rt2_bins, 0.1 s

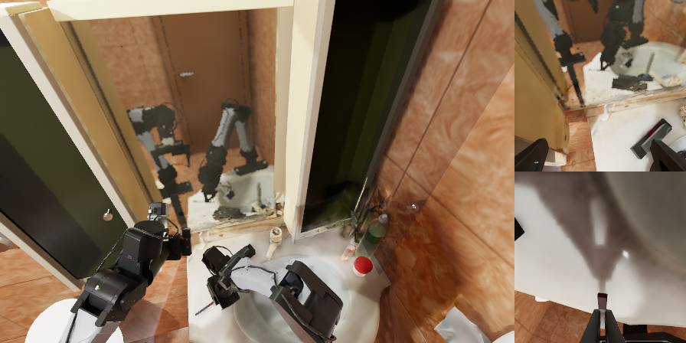R 187 79 36, -7 38 -92, -83 -54 -16, 5. L 280 176 316, 84 1 -54, 0 -100 -1, 92. Camera -69 -60 895, 71 -1 -71, -3 -100 -1

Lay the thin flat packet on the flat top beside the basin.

0 128 128 128 129 127 128 255 128 128 128 128 128 128 0
